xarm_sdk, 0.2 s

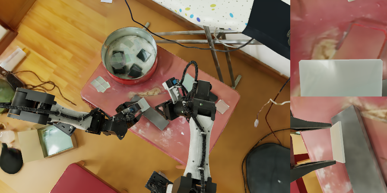R 280 -86 172, -15 66 -74, 76 -39 -51, 50. L 236 0 74, 84 -31 -45, -39 -92 -9, 51. Camera 112 -111 1038, 18 12 -98, 54 -84 0
right.set_servo_cartesian([280.1, -86.0, 171.7, -145.3, -26.3, 45.7])
right.set_gripper_position(448)
left.set_servo_cartesian([235.9, -0.4, 74.2, -169.2, -62.6, -32.5])
left.set_gripper_position(460)

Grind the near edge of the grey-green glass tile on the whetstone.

right.set_servo_cartesian([275.5, -74.2, 157.3, -141.2, -25.7, 45.4])
right.set_gripper_position(443)
left.set_servo_cartesian([237.3, -10.6, 96.6, -167.9, -71.1, -35.1])
left.set_gripper_position(326)
